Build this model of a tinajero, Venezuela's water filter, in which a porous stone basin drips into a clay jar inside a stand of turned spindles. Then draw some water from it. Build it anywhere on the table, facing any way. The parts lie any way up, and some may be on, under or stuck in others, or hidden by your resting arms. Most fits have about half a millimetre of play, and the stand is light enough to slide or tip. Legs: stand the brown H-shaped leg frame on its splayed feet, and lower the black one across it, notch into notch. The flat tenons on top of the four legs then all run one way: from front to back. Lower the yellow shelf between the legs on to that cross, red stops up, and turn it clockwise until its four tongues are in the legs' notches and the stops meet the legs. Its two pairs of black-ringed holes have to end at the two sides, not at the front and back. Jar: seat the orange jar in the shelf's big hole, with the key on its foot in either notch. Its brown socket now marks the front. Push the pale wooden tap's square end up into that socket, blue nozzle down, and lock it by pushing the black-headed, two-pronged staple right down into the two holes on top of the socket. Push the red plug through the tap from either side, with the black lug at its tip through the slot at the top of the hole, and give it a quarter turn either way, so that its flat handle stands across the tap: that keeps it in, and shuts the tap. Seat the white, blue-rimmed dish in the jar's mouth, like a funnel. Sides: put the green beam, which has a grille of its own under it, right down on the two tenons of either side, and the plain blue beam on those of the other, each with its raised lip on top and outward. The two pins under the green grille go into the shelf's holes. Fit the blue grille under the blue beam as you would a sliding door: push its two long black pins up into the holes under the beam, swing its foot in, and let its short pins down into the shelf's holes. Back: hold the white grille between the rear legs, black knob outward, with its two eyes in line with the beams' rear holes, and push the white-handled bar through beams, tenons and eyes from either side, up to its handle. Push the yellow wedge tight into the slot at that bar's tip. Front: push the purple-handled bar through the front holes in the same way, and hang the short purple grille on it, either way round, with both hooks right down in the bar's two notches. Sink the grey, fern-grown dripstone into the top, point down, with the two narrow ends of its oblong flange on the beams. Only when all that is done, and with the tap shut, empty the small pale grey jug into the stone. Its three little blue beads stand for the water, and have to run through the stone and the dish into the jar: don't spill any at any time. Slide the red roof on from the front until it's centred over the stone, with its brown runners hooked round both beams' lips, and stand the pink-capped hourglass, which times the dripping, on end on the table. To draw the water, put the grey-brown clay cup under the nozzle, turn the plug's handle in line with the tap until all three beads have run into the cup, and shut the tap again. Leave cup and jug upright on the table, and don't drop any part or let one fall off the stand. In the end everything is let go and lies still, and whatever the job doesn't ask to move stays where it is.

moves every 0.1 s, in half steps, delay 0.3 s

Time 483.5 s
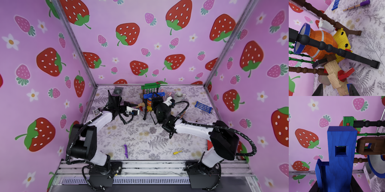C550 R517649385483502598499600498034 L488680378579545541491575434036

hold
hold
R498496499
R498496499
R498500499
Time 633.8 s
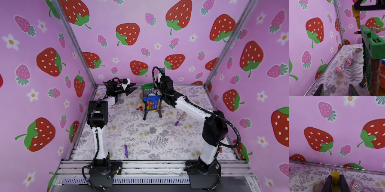C550 R525640418483516597599500517011 L485664420593500536535522409034

R498496499
hold
hold
hold
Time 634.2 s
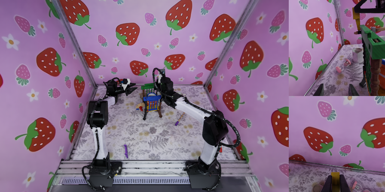C550 R526641418484516597599501516011 L485664420593500536535522409034

hold
hold
hold
R497502500
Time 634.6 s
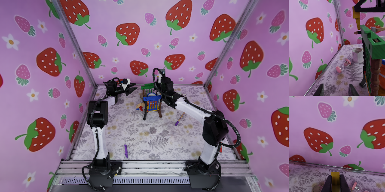C550 R526640417484515598599500517011 L485664420593500536535522409034

R496504499
R496504499
R496504499
R496504499
R496504499
R496504499
R496502499
R497502500
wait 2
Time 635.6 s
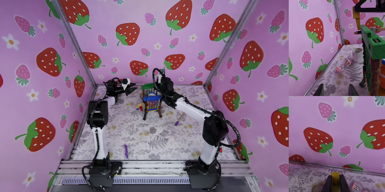C550 R526641417483515597599499517011 L485664420593500536535522409034

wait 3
R497504500497498500490
R494504501
R494504501
R494504501
R496504502
R499504502
R499504502
hold
hold
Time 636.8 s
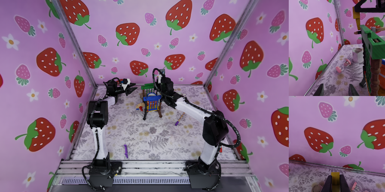C550 R526641417483515597598499517011 L485664420593500536535522409034

hold
hold
hold
hold
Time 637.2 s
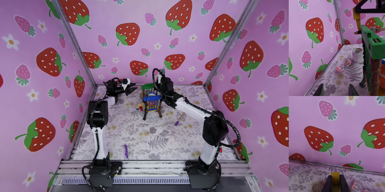C550 R526641417483516597598499518011 L485664420593500536535522409034

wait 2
R499506502
R500510500
R502512501
R502514501
R500518500
R500520500
R500520500
R500522500
R500522500
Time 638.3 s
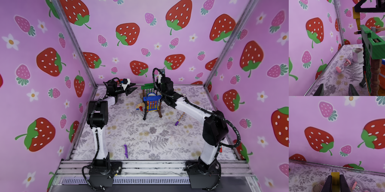C550 R525641417483515597598500518011 L485664420593500536535522409034

R501522498
R501522498
R500522497
R500516497
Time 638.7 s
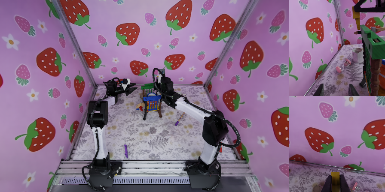C550 R525641417483515597598500518011 L485664420593500536535522409034

R500506500
hold
hold
hold
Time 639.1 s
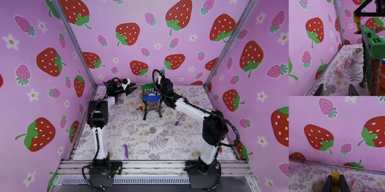C550 R525643417483516597598499518011 L485664420593500536535522409034

hold
hold
R500508500
R500510500497500500490
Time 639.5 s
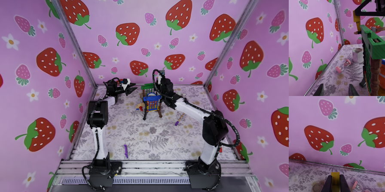C550 R525643417483515597598500518011 L485664420593500536535522409034

R500514500
R500512500496500499490
R500514500
R500518500
R500522500493500500490
R499524502493500500490
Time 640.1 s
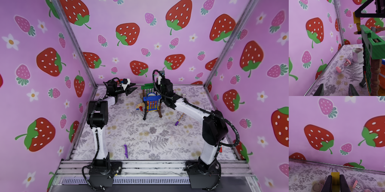C550 R525644417483516597598500518011 L485664420593500536535522409034

R500514500
R500514500
R500514500
R500514500
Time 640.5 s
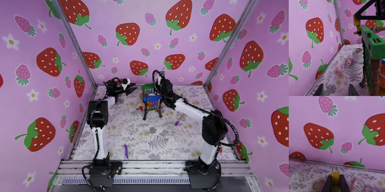C550 R525645417483517597598500518011 L485664420593500536535522409034

R500514500
R500514500
R500514500
R498514499
R498512499
R498510499
R498510499
R498510499
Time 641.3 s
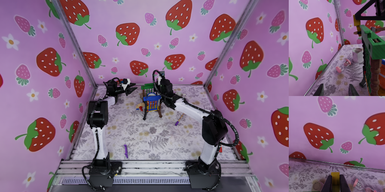C550 R525646417483517597598501517011 L485664420593500536535522409034

R498508499
R498508499
R498504499
R500492500
R500492500
R500492500
R500492500
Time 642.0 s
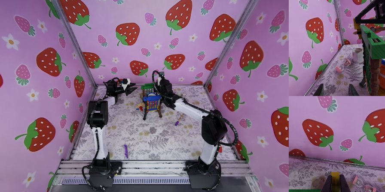C550 R525648417483520597598500517011 L485664420593500536535522409034

R500492500
R500496500
R500500500500500500490
R500500500500500500514
R500500500500500500511
R500500500500500500509
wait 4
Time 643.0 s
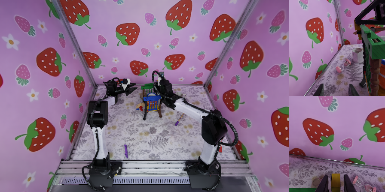C550 R525648417482520596598500518022 L485664420593500536535522409034

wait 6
R502482501
R500468500
R502460501496500499500
R503452500493500500500
R503458500486500499500
R504478498480502497500
R504494498475502497500
R505510496472502494500
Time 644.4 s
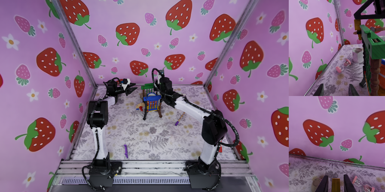C550 R525643418483523596598500518022 L485664420593500536535522409034

R505516496470502493478
R506514495470502493478
R509508494469502495493
R510508493471502496500
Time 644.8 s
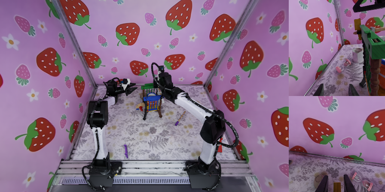C550 R525642418483534593598500518007 L485664420593500536535522409034

R513508492474502495500
R513512492474502495500
R510512493481502496500
R510508493487502498500
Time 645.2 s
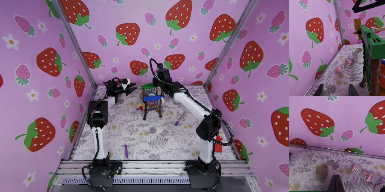C550 R524641418484545588598501517000 L485664420593500536535522409034

R510506493491502498500
R508498499
R506490502
R506488502
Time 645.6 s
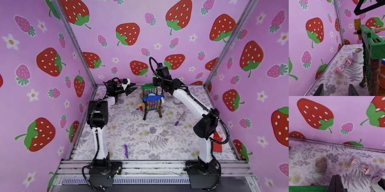C550 R525644416486553584599500517000 L485664420593500536535522409034

R506488502
R503492502
R502494501
R500496500
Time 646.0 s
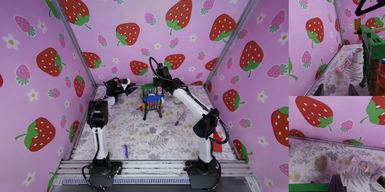C550 R525644416486554583599500516000 L485664420593500536535522409034

hold
hold
R500504500
R500508500
